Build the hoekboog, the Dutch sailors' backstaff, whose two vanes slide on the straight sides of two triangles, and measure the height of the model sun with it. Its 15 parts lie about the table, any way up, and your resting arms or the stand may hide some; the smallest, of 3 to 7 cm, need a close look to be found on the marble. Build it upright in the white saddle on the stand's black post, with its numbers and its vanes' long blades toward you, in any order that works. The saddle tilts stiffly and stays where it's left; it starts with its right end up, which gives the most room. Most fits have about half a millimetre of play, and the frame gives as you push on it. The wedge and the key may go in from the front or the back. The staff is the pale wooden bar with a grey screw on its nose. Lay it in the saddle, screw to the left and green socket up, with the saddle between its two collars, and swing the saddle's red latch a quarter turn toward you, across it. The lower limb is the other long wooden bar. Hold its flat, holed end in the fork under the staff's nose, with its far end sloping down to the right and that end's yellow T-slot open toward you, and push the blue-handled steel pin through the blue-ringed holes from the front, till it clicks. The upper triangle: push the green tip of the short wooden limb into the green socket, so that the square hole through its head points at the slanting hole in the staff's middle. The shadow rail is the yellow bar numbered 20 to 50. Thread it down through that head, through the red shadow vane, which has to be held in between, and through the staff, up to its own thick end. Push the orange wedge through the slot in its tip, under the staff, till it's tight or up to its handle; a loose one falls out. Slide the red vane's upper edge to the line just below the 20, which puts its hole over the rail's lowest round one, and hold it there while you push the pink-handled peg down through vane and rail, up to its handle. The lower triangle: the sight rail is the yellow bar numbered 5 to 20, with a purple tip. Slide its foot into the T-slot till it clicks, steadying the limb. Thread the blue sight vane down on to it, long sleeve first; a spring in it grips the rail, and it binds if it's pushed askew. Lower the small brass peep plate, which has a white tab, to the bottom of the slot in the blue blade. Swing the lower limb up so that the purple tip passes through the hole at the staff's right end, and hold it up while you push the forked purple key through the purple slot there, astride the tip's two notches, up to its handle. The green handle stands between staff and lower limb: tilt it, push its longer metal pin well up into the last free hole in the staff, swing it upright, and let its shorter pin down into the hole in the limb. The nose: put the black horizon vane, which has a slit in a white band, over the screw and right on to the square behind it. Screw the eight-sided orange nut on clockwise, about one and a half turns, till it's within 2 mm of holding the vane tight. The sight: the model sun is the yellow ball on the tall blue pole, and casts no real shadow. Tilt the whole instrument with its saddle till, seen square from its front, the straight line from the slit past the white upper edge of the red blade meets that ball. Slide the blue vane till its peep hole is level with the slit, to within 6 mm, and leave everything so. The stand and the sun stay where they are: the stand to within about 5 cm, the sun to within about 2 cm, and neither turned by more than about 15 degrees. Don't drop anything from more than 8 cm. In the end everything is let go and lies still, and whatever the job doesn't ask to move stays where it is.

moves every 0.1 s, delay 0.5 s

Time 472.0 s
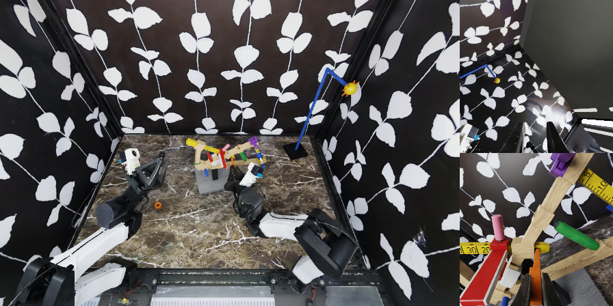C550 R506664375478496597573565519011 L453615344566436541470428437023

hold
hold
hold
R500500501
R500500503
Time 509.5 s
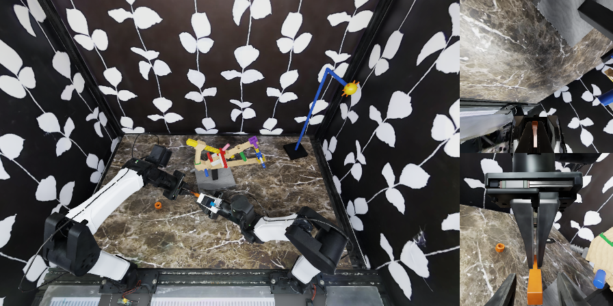C550 R471675348413506550543460581043 L466678351567574504543458580004

R500499501500500501490
R500499501500500501490
R500499501500500500490
hold
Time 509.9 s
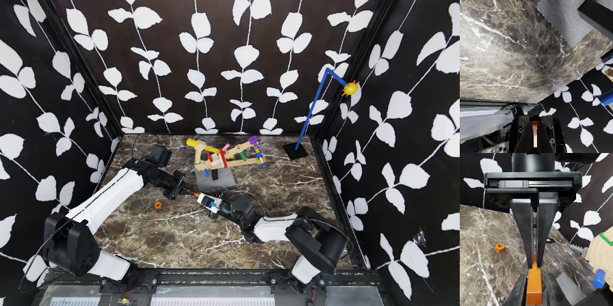C550 R471675348413506550543460581016 L466678351567574504543458580004

hold
hold
hold
hold
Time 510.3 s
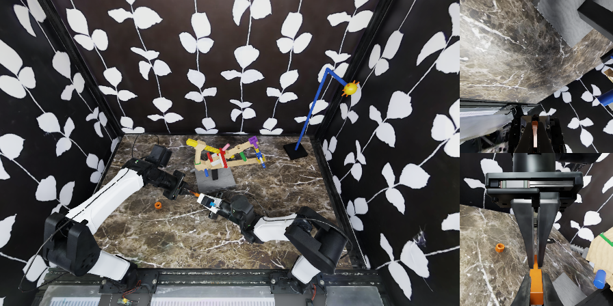C550 R471675348413506550543460581011 L466678351567575504543458580004

L501500500
L501500500500500500519
L500500500500500500519
L501500500500500500514
R501503498
R502504498
R502504498
R502504499
R502504498
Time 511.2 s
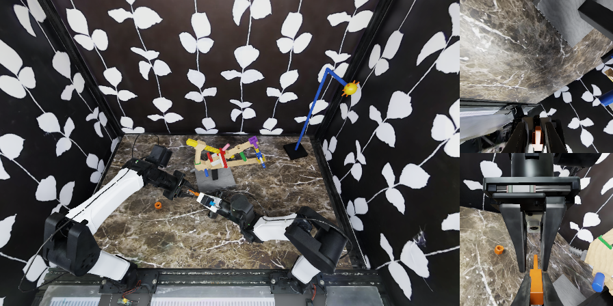C550 R471674348413505550544460581011 L466678351566575504543458580021

R502503498
R502502498
R502501499
hold
hold
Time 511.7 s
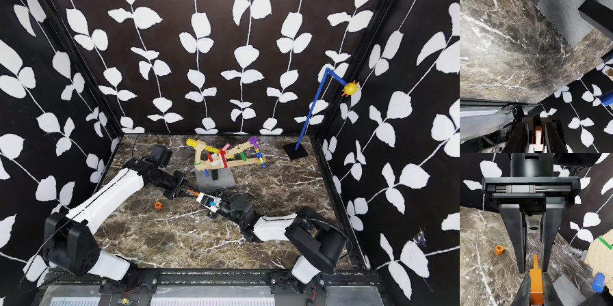C550 R471674348413505550544460581011 L466678351566575504543458580021

hold
L497497500
L495494500
L486484499
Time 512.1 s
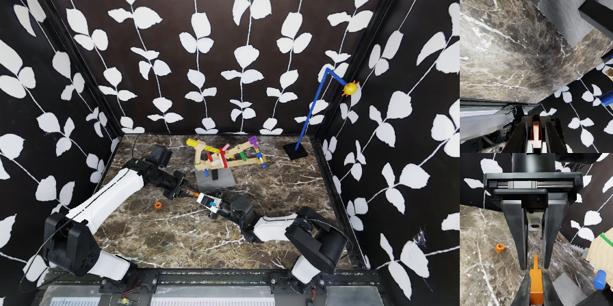C550 R471675348413506550543460581011 L466678351566575504543458580021

L478474498
L475470499
L478472496
L486482491
L492488491499503499500
L496490493
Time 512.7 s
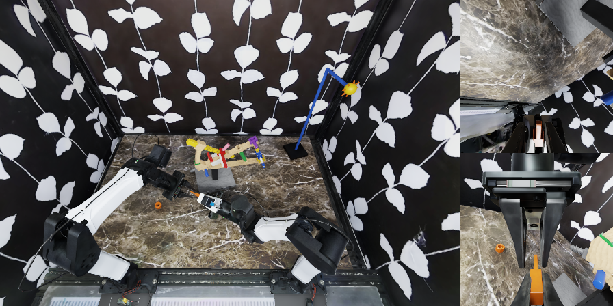C550 R471675348413506550543460581011 L465677350566575503543459581021

L497490496
L497491498
L498492499
L498492499
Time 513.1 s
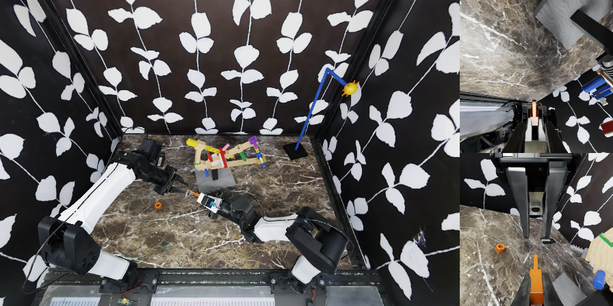C550 R471675348413506550543460581011 L459671351565576504543459581021

L499494499
L500496499
L500497499
hold
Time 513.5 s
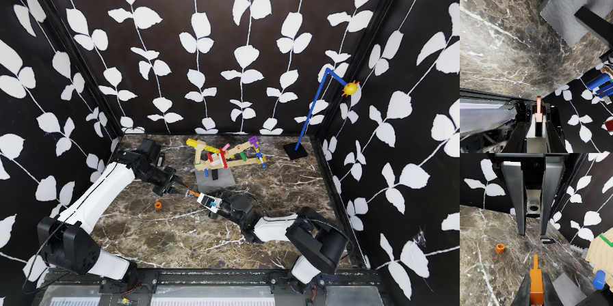C550 R471675348413506550543460581011 L459671350565576502544460581021

hold
hold
hold
hold
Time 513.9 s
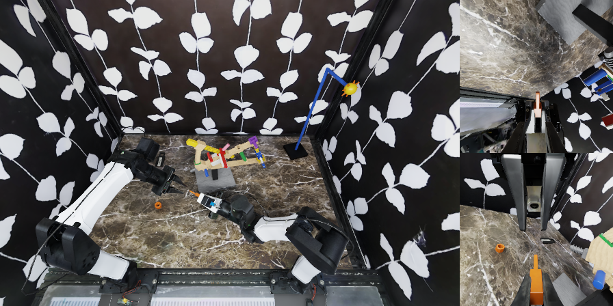C550 R471675348413506550543460581011 L458669350566575502544459580021

R509509506499507496490
R518517511497513491490
R533519516498520486490
R544516519500525483490
R547502522507525486490
R546492524513524489490
R542481528521521493490
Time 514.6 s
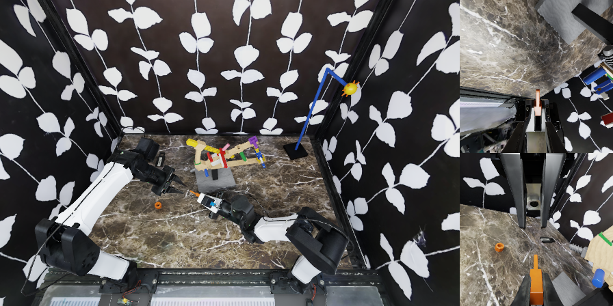C550 R472675348415508551545460580011 L458669350566575503544459580021

R538472529526518496490
R537465528530516498490
R536461525532515499490
R534469522528514498490
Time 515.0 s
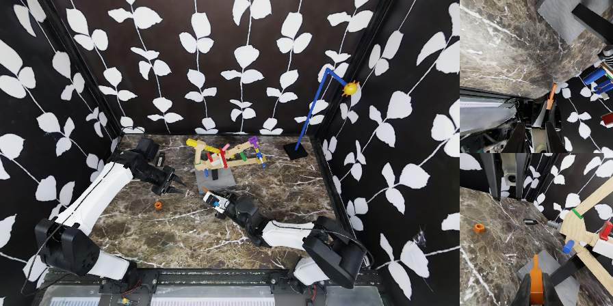C550 R483676352428514568555451568011 L458669350566575503544459580021

R532476520524513497490
R523483522518510498490
R515490523512508498490
R505495521506504499490
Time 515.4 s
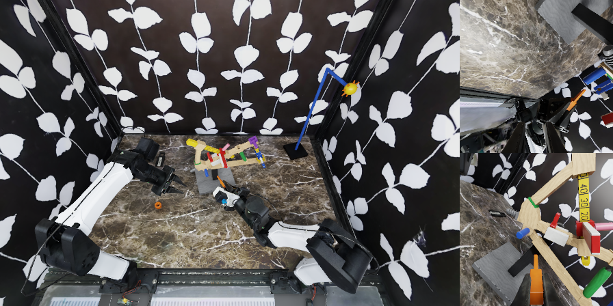C550 R496670360442501582562435544011 L458669350566575503544459580021

R498494519504502500490
R496491513504500502490
R495494508503499502490
R496496504
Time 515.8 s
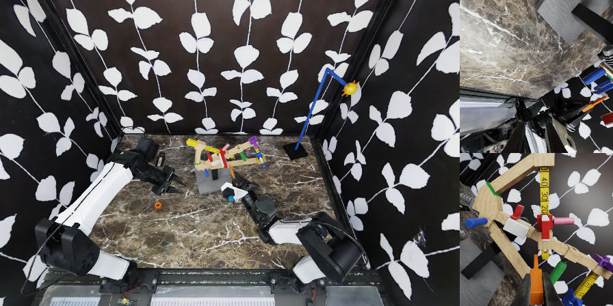C550 R506666367453487587563425522011 L458669350566575503544459580021

R496496504
R496496504
R496496504
R497496503
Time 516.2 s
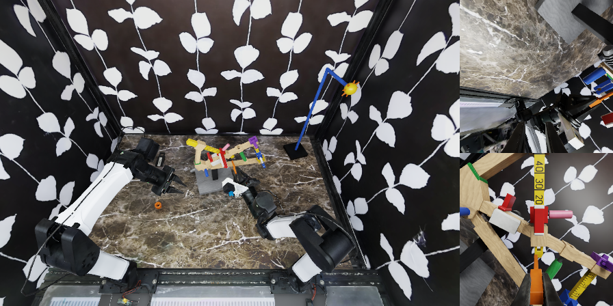C550 R507666372457485589563424518011 L458669350566575503544459580021

R498497502
R499498501
hold
hold
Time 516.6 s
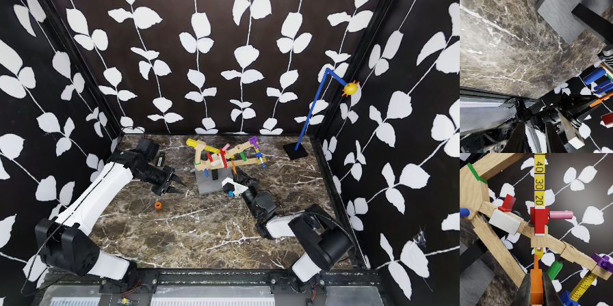C550 R507666373456484589563424518011 L458669350566575503544459580021

hold
R501500503
R501500506
R501501505
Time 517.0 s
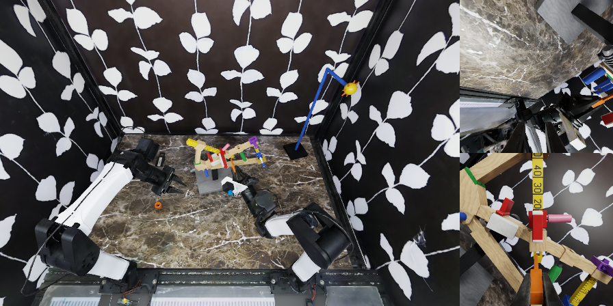C550 R506665373456483588563424517011 L458669350566575503544458580021

R500502505
R500503504
R500502504
R500502502
R499502500
R499503500
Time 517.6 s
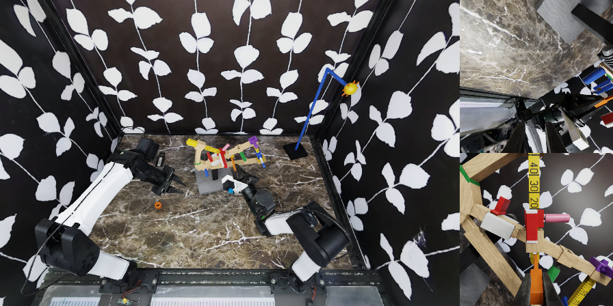C550 R507664375456482588563424516011 L458669350566575503544458580021

R500503500
R500503500
R500502500
R500502500
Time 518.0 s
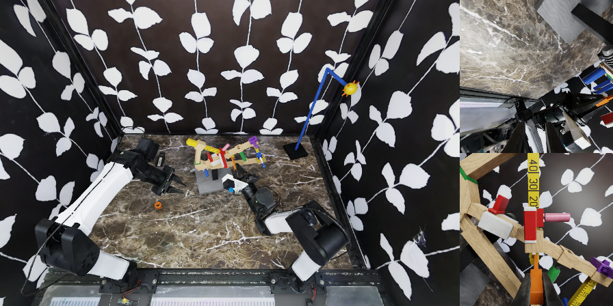C550 R507664376456482588563424516011 L458669350566575503544458580021

R500502500
R500502500
R500502500
R500502500
R500502500
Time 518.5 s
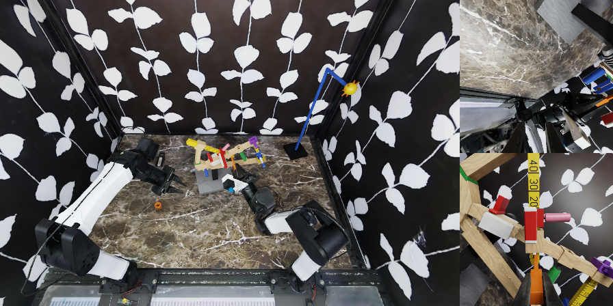C550 R507664376456482588564425516011 L458669350566575503544458580021

R500502500
R500502500
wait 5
R500500501
R499500502
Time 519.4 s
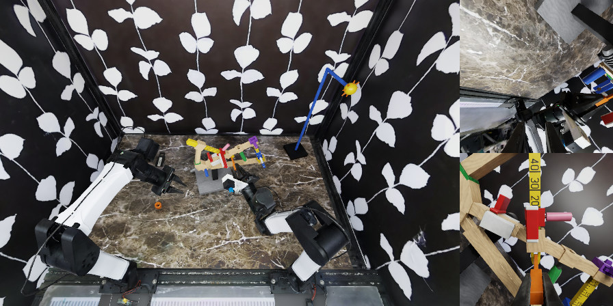C550 R507665376456483588564425517011 L458669350566575503544458580021

R499500504
R499500505
R498499506
R498499506
R498499505
R498500505
R498500504
R499500504
R499500503
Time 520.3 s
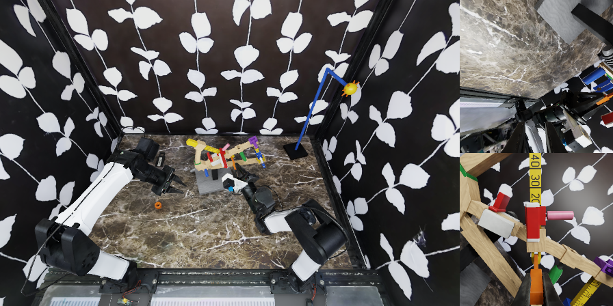C550 R506665377456483588563425517011 L458669350566575503544458580021

R499500502
R499500502
hold
hold
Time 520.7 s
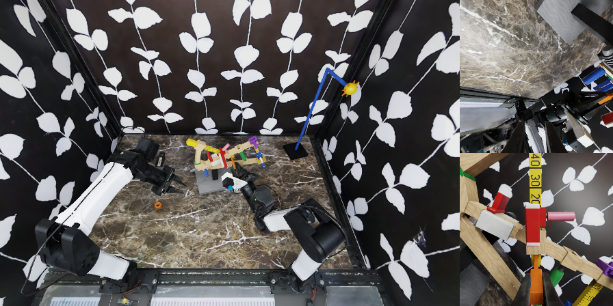C550 R506665378456483588563425517011 L458669350566575503544458580021

hold
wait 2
R499500501
R499500503
R499501504
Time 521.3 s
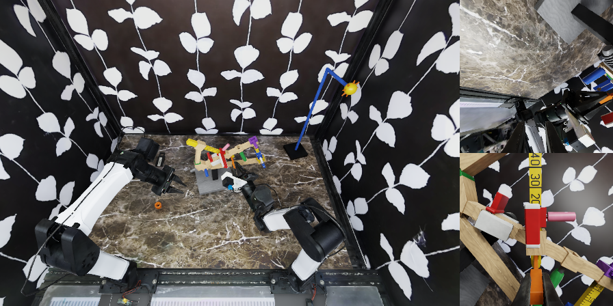C550 R506665378456483588563425517011 L458669350566575503544458580021

R499503505
R498502505499501499490
R498502505
R499501505
R501501506
R501502506
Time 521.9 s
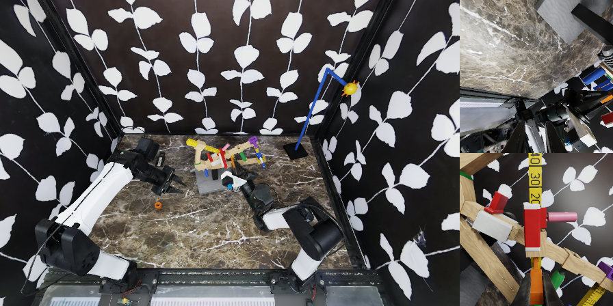C550 R505665379456483588564425517011 L458669350566575503544458580021

R502503506
R500504505
R500504505
R499504505
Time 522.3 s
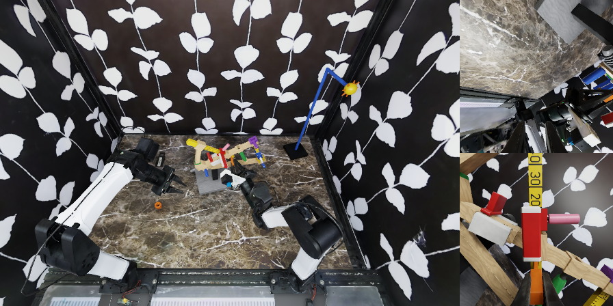C550 R505665381456483588563425517011 L458669350566575503544458580021

R499503505
R500502505
R501502505
R501503506
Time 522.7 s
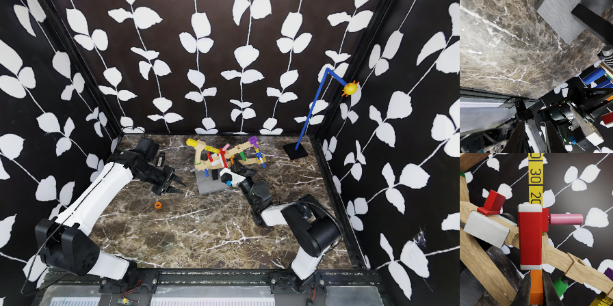C550 R504665383455483588563424517011 L458669350566575503544458580021

R502504506
R501505506
R500500500500500500490
hold
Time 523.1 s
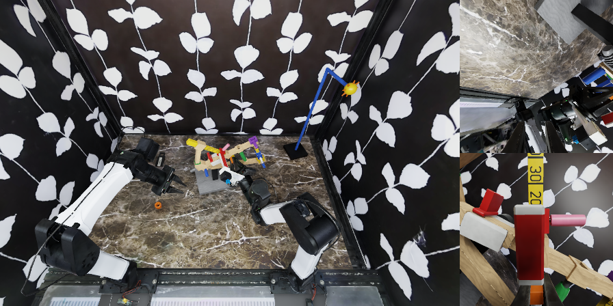C550 R504664384456483588563424517011 L458669350566575503544458580021

R501500499
R502500499
R502500498
R502500497
